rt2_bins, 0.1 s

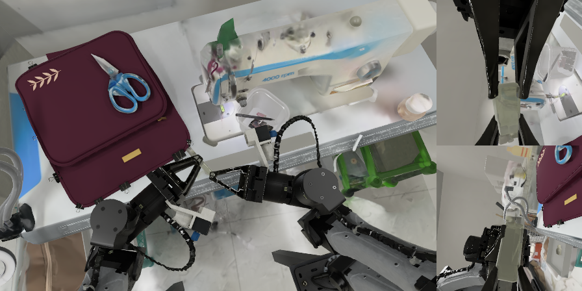R 258 -32 194, 45 89 4, 18 -5 -98, 21. L 296 -4 194, 45 -89 -3, -2 2 -100, 22. Camera 143 -10 751, 30 -7 -95, -29 -96 -1

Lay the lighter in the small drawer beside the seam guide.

0 128 129 128 128 128 129 111 127 127 128 128 128 127 231
